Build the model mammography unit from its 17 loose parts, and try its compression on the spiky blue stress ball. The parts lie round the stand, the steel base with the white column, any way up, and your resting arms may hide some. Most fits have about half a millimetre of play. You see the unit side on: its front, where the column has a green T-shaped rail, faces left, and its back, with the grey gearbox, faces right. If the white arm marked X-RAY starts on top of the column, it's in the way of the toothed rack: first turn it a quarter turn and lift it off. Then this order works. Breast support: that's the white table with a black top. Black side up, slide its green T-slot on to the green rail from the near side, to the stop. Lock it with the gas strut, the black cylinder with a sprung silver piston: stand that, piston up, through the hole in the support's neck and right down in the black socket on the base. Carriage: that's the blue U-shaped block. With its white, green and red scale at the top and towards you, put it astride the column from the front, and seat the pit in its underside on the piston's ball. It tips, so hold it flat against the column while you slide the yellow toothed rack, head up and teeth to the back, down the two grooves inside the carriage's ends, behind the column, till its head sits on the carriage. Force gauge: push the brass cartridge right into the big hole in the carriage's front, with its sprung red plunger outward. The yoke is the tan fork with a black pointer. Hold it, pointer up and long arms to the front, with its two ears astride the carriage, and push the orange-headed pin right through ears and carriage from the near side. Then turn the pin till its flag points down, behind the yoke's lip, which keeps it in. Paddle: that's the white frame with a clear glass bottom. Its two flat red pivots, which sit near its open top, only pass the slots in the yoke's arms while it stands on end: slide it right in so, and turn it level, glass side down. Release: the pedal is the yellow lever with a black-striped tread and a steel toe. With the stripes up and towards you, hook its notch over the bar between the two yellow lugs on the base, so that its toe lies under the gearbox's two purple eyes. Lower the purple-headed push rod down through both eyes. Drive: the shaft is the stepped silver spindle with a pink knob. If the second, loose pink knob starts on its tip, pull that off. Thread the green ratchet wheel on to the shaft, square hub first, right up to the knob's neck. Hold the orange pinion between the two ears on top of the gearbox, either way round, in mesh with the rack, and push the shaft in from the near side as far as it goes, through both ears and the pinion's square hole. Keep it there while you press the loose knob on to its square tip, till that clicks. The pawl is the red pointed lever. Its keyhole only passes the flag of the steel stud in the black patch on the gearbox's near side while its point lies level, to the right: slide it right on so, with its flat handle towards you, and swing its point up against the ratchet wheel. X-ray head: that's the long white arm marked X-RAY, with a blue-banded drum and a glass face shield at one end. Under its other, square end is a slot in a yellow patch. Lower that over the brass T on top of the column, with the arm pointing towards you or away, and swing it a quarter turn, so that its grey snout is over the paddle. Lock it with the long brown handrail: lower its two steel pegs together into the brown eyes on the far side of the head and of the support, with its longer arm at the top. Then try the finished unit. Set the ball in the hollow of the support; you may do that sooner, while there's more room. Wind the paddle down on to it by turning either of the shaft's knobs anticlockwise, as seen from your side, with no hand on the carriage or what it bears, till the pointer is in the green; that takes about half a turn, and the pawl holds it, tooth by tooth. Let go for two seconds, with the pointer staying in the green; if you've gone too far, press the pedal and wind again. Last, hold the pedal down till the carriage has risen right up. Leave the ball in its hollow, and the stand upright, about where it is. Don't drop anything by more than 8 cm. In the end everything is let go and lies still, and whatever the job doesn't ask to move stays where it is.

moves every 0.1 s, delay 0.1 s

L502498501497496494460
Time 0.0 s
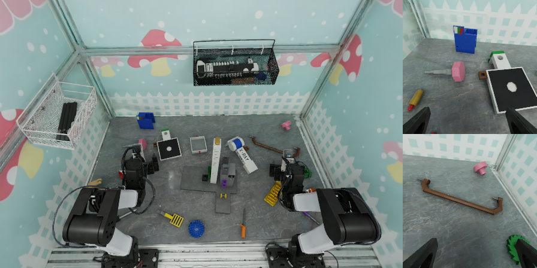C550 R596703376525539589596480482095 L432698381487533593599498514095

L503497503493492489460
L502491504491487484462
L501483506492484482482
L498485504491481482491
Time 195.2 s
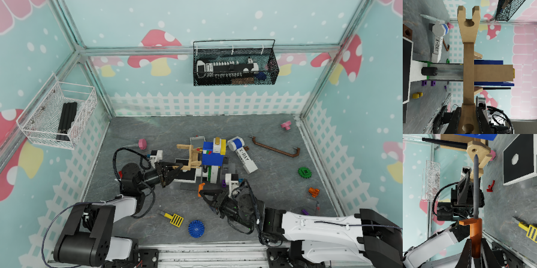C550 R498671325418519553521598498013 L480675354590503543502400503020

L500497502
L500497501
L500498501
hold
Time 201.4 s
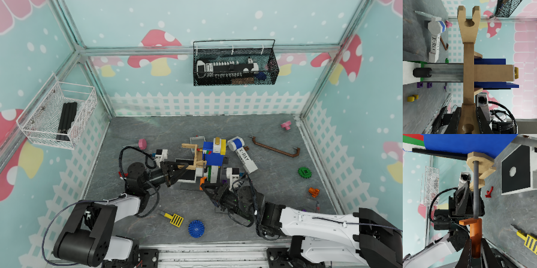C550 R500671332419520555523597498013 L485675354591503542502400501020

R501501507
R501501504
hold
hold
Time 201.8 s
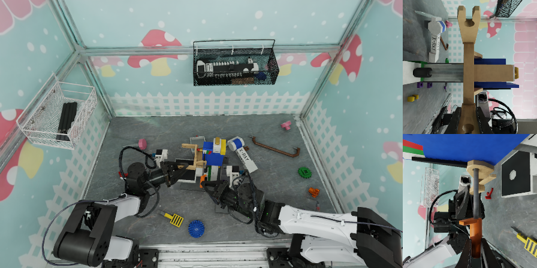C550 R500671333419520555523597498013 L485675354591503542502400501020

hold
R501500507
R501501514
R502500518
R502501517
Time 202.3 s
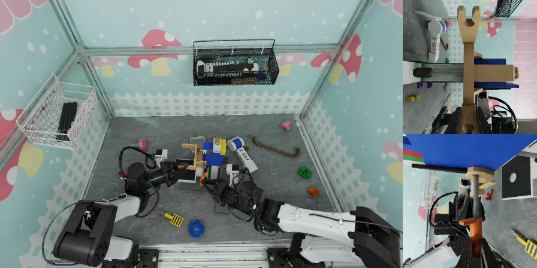C550 R500671336419520555522597498013 L485675354590503542502400501020

R502501513501500499490
R501501511
R501501510
R501501510
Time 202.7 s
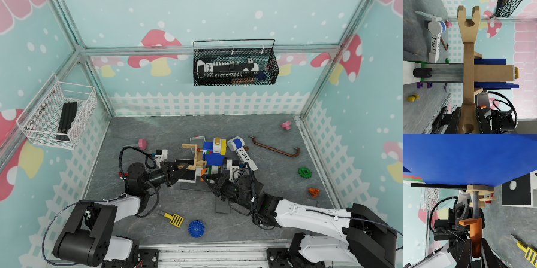C550 R501671340419520555523597498013 L485675354590503542502400501020

R501501508
R501501508
R501500508
R501500506
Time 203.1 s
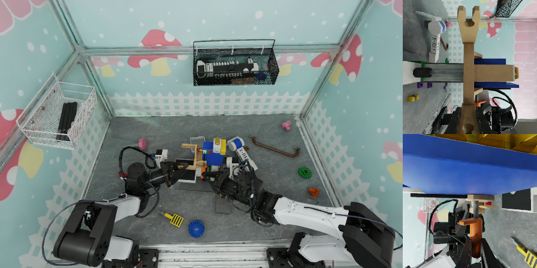C550 R501671343419520555523597498013 L485675354590503543502400501020

R500500503
R500501501
R500501501
hold
R501500503
R501500505
R501500506
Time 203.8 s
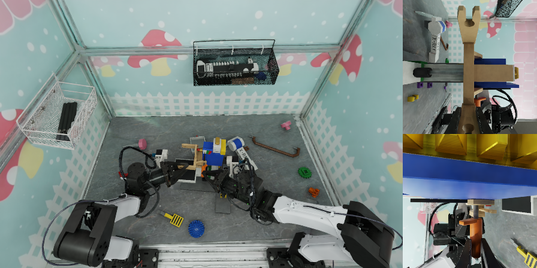C550 R501671344419520555523597498013 L485675354590503543502400501020

R501500507
R501500507
R501500508
R501500507
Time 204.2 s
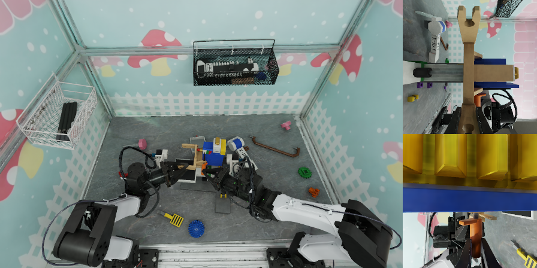C550 R501671346419520555523597498013 L485675354590503543502400501020

R501500507
R501500505
R501500503
R501500502
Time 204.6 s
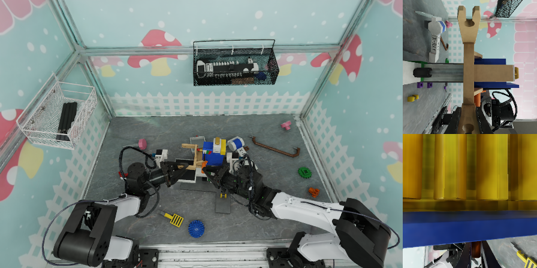C550 R501671348419520555523597498013 L485675354590503543502400501020

R501500502
R501500502
R501500502
R501500502
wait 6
R501500502500501500514 L500500500501500500514
R501500502500501500510 L500499500501500500512
R501500501500501500508 L500499500501500500510
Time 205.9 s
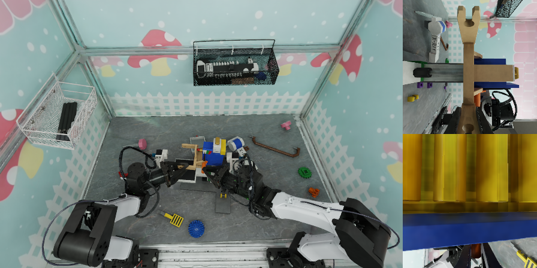C550 R502672349419520555523597498019 L485674354590502543502400500026

R498498496
R497497495
R498497495
R498497496
R498497496
R498497496
R498497497
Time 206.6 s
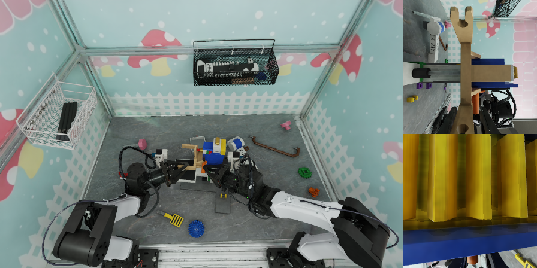C550 R502672350420521557524597497023 L485674354590502543502400500031

R499497498
R500498498
R500498499
hold
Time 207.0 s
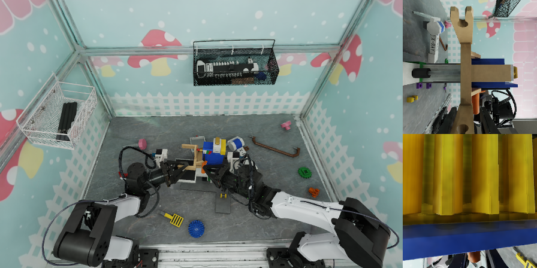C550 R502672349420520557523597498023 L485674354590502543502400500031

hold
hold
R511498491 L487501494
R523495483500499500500 L473501489499499501500
R536501478499496495500 L475501481500494502500
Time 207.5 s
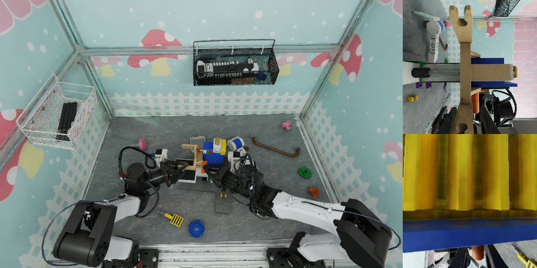C550 R503669348420518557521598499023 L484674353590502543502400499031

R543514480497493489500 L485502475500491504500
R533526488495494486500 L497504479499493504500
R531540488493490480513 L507505484500488505500
R532549486492486476513 L513512489497482507500
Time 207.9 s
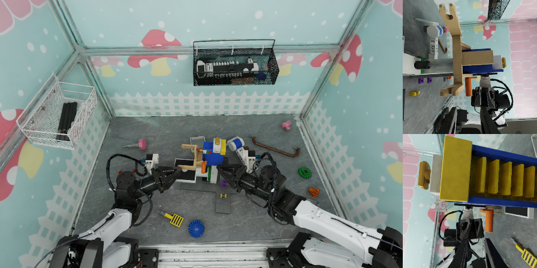C550 R514662344418516554522597505025 L479670346587501549504400494031

R527543488492488479507 L509517493495483506500
R529538485493486479500 L506516499497478508500
R529536481493483479500 L506519503497473509500
R525527486495486483500 L506520501496479509500
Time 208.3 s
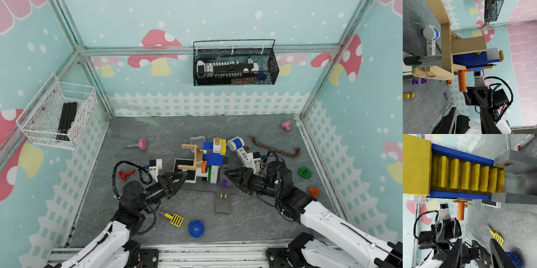C550 R524671342418534546540592503035 L487668340582502558509401491031

R527526484495485483500 L501515504500475509500
R530528481494482481500 L498512510502470510500
R525524485495486484500 L500509506502477508500
R528527483494485483500 L497503510504475508500
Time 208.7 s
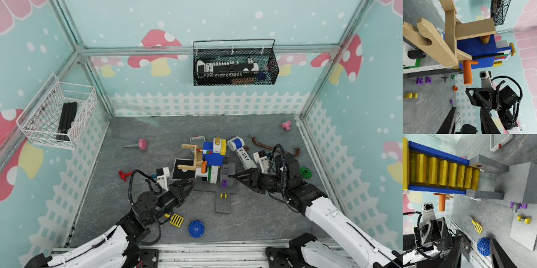C550 R534675342420547537553584507035 L494671335574507567517402491031

R531530479493482481500 L494498516506470507500
R528525484493486485500 L498493510506477505500
R530524482493485484500 L497488512508476504500
R533525478493482483500 L493486515509474504500
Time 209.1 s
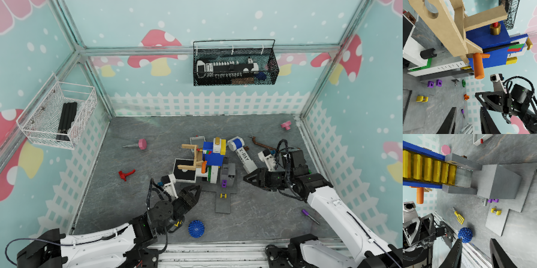C550 R543680341425560528565575513035 L497675335560513579530405493031

R527521481493486487500 L496484512508479502500
R530522480493485485500 L498486510508479503500
R533524477492483483500 L496486511509477504500
R528519481492487486500 L497489509507481503500
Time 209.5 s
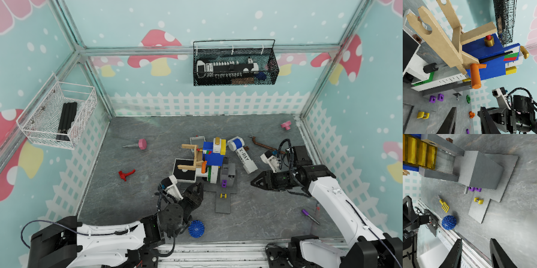C550 R551685339432571518573565521035 L498674337544510589538408492031

R532521479492486484500 L497489507507481504500
R536523475491485482500 L496488509508478505500
R530519479491488486500 L497491507506482504500
R533520478490487484500 L497493507505481505500
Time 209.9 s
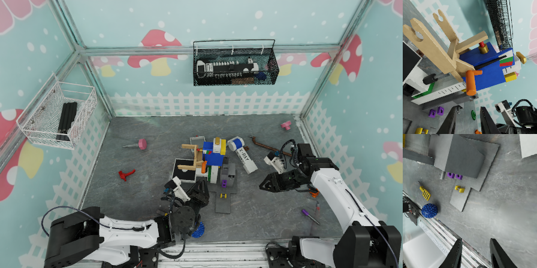C550 R561689338442581511580553530035 L500672339528506596545411492031

R536520477490485483500 L494493508506479506500
R529516479491489486500 L497495506504483505500
R532518478490488485500 L496497503503489503500
R536518477490487483500 L493496501501493501500
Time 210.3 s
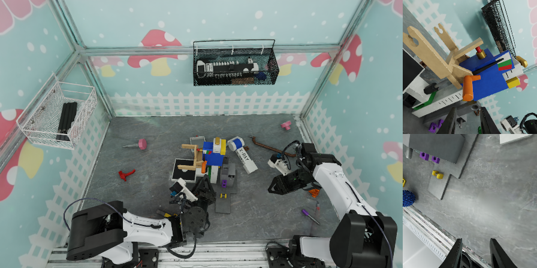C550 R570693337455589505583540538035 L501671340513502599551414495031

R530516479489490487500 L495498501501496500500
R533516479489489485500 L498500501
R537517478489487483500
R531514479490489487500
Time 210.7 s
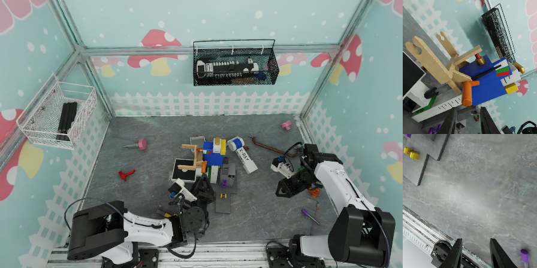C550 R580698335469595500584528547035 L499670341509501600551414496031

R534515479490488485500 L500502500
R537517478489487484500
R530516479489490487500
R530518478489490487500
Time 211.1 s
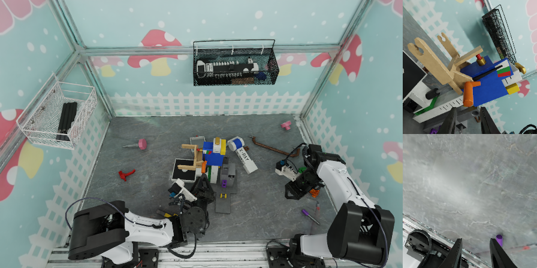C550 R590700334485599497582514555035 L499670341508501600552414496031

R529519476489489487500
R529519476488490488500
R521516478489493491500
R517514479489494492500
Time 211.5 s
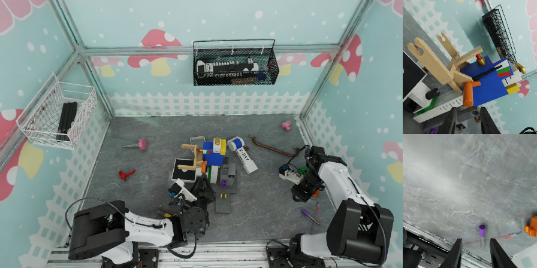C550 R599704333499600495578504563035 L499670341508501600552414496031

R515514478489494494500
R514514477489495494500
R512513477489496495500
R510512477489497496500
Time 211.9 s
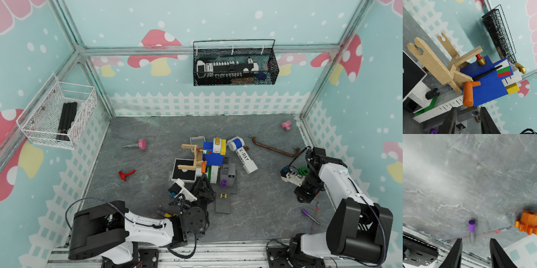C550 R603705333508600495574498567035 L499670341508501600552414496031

R509511477489497497500
R509511477489498497500
R508512477489498497500
R506511478489499498500
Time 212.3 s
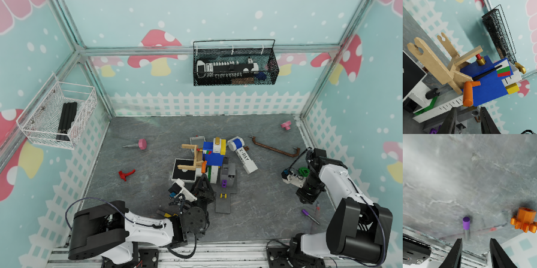C550 R606707333513599495571495570035 L499670341508501600552414496031

R503510478489499499500
R500509478490500501500
R499509478489501502500
R498509477489501502500
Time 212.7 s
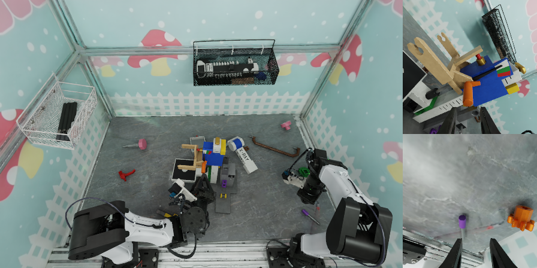C550 R608707333516599495570493571035 L499670341508501600552414496031

R498509478489501502500
R497507479490501502500
R498504484493501501500
R498501490496500501500
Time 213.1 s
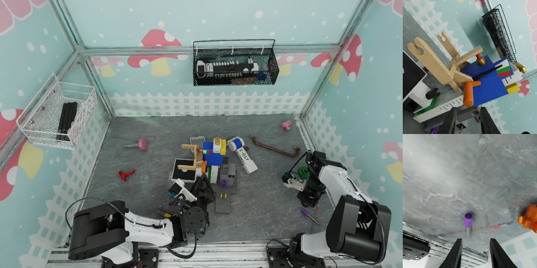C550 R608709329515598489571498571035 L499670341508501600552415496031

R499500495
hold
hold
hold
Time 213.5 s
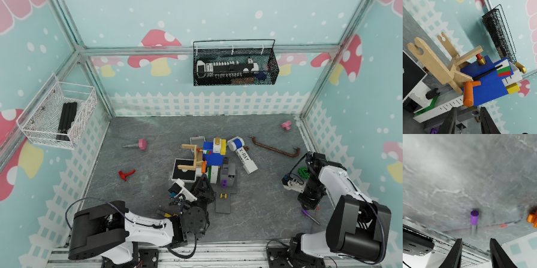C550 R607709327514598485571501571035 L499670341508501600552415496031

hold
L501501508500499494500
L501501514499499489500
L501500513500499488500
L500497514500500487500
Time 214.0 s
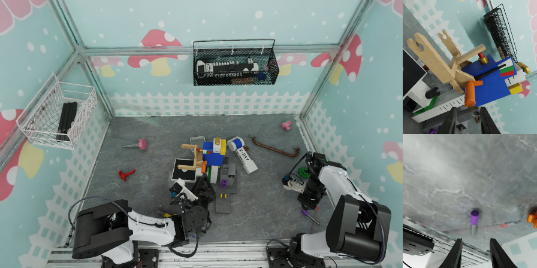C550 R607709327514598485571501571035 L500671342507501600549413498031

L501497512500501487500
L502496513500501487500
L502497512500501488500
L502498508500501491500
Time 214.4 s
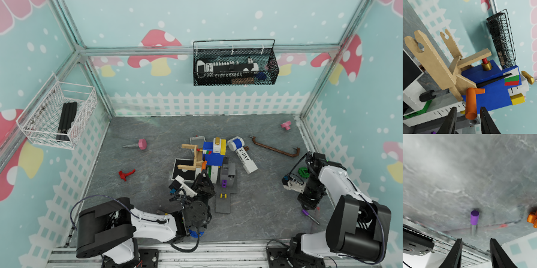C550 R607709327514598485570501571035 L500671346507501600541409498031

L501497508501501493500
L501496509501501494500
L501496511501500494500
L501496508501500495500
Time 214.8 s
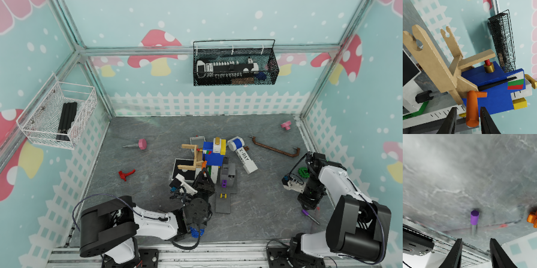C550 R607709327514598485570501571035 L500672348507501600538407499031

L501496505501500495500
L500496503501501496500
L499496503501500496500
L499496503501500496500
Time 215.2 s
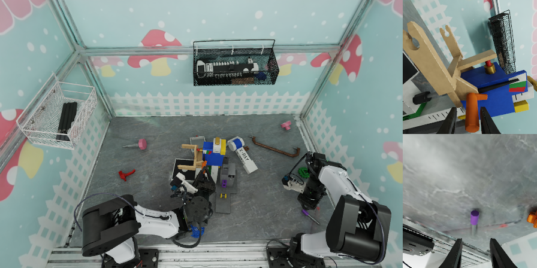C550 R607709327514598485570501571035 L501672349507501600537407499031

L498496503501500496500
L499496502
L499497501
hold
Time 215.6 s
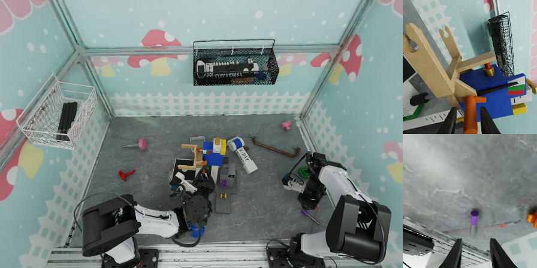C550 R608709327514598486570500571035 L500671350507501600534406498031

L500499500500500500469
L499499500500500500469
L499500500500500500488
L499500500500500500487
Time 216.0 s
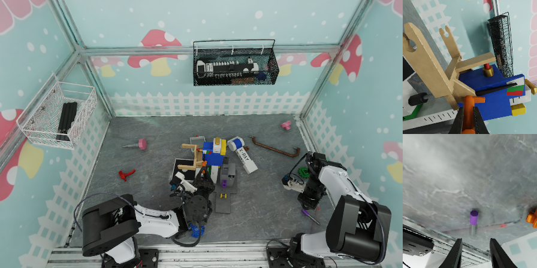C550 R608709327514598486570500571035 L500671350507500600533406498014

L499500500500500500487
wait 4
L500500500
L500500501
L500500501501500512490
L500500501502500523490
L500500501504499539490
L500500501505499550490
L500500501506499559490
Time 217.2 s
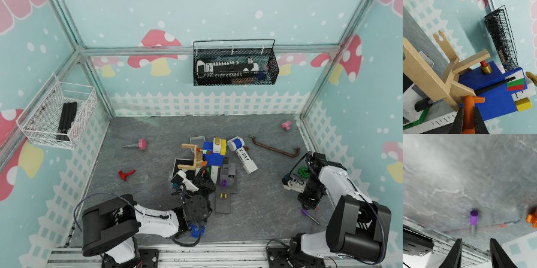C550 R608709327514598486570500571035 L500671350507500600552415496014

L500500501506499564490
L500500501506499567490
L500500501507499569490
L500500501507499570490
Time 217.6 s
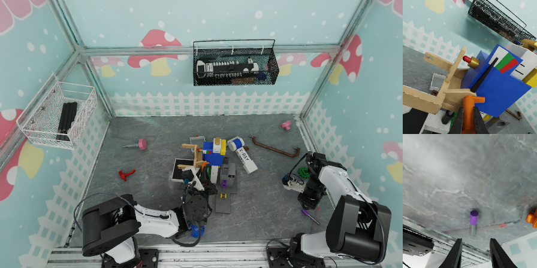C550 R608709327514598486570500571035 L501671350507499600591458493014

L500500501507499571490
L500500500507499570490
L500500501507499570490
L500500501506500567490
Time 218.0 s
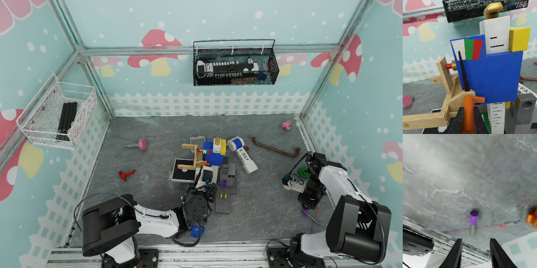C550 R608709327514598486570500571035 L501670350508498600597524493014

L500501501506500563490
L500501501505500558490
L500501500505500554490
L500501501505500548490
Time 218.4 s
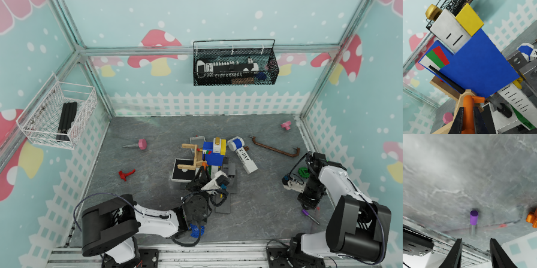C550 R608709327514598486570500571035 L501670350509498600567574495014

L500501501504500543490
L500501501503500538490
L500501500503500534490
L500501501503500532490
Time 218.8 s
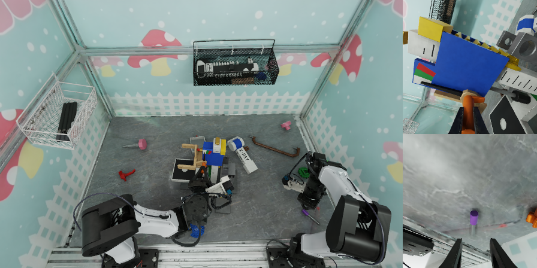C550 R608709327514598486570500571035 L501671350510498600532595498014

L500501501503500531490
L500501501502500522490
L500501501501500514490
L500501501501500507490
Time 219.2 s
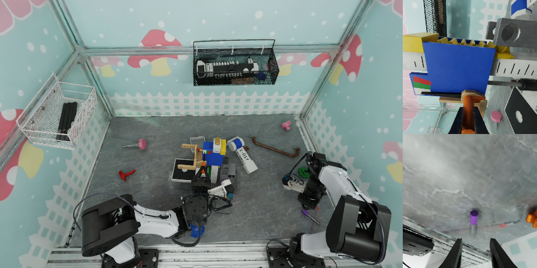C550 R608709327514598486570500571035 L501671350510499599507600501014

L500501501500500504490
hold
hold
hold
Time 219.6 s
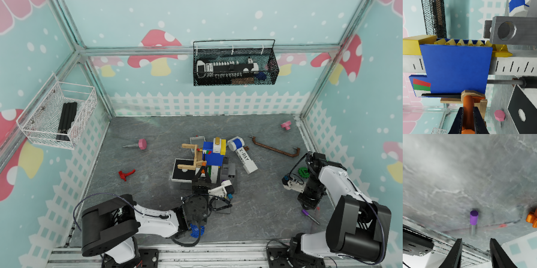C550 R608709327514598486570500571035 L501671350510499599503600501014

L500501501500501501514
L500501501500501501512
L500501500500500501509
L500501498
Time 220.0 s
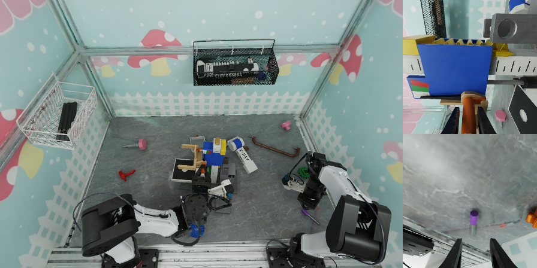C550 R608709327514598486570500571035 L501671351510499599502600501025

L501501497
L500501497
L500501498
hold
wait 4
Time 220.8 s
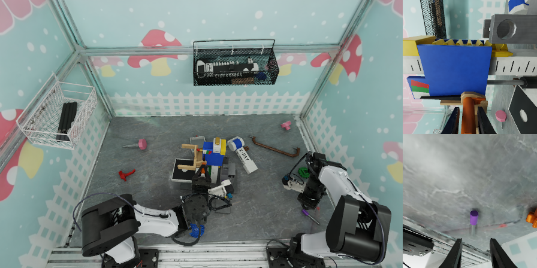C550 R608709327514598486570500571035 L501671350510499599502600501025

hold
hold
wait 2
L500500485500501498500
L499501470
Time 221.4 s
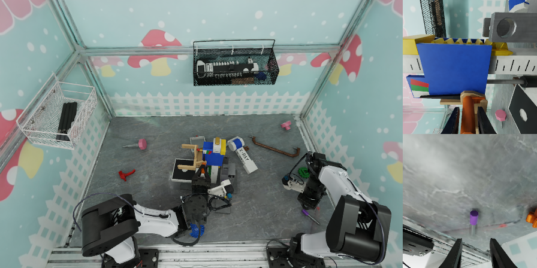C550 R608709327514598486570500571035 L501671350510499599502600501025

L499500473
L495499474494499494500
L492504474488498491500
L487508473482497489540
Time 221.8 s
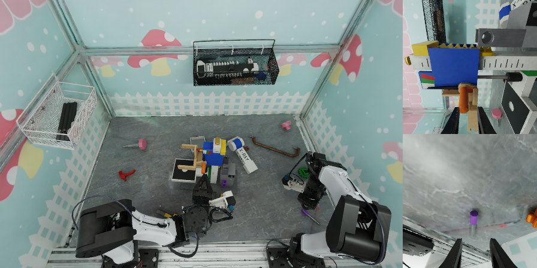C550 R608709327514598486570500571035 L502673340514501599503600498025

L486513474478498488540
L482522479475497491536
L477529478473497493516
L478531476471498493508
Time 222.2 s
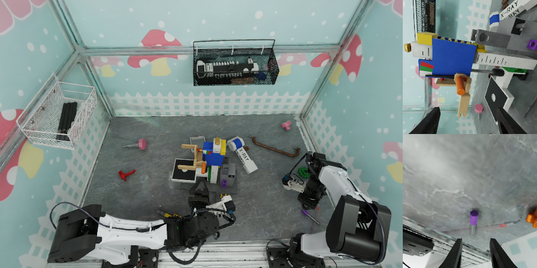C550 R608709327514598486570500571035 L501673333515516597517597481075

L480530475469498491500
L482528475469497491500
L484526475470497490500
L484522474471498490500
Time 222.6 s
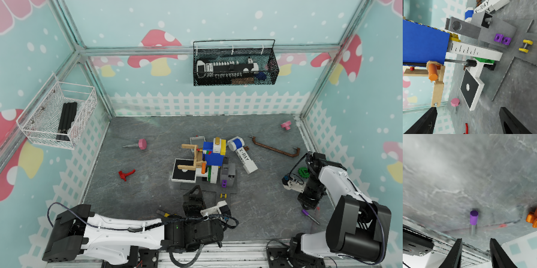C550 R608709327514598486570500571035 L498681326518540590525586456079

L483518473472498489500
L483515474472497488500
L483515474472497488500
L485517473471498489500
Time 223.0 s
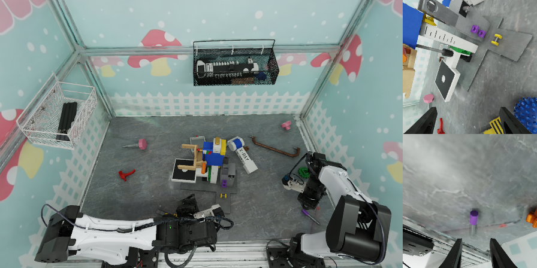C550 R608709327514598486570500571035 L494687319523559577535569436079

L485519471471499490500
L486523471471499492500
L487524471471499493500
L488523471471499493500
